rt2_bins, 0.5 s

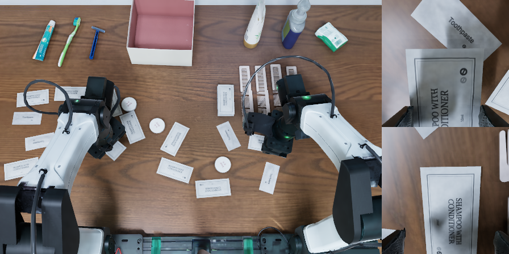R 281 -188 38, 1 15 -99, 97 -24 -3, 63. L 268 252 70, 5 11 -99, 77 -63 -3, 46. Camera 30 35 891, 32 -1 -95, 0 -100 1

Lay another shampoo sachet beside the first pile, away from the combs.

0 128 128 128 128 128 128 81 155 77 127 128 129 86 143
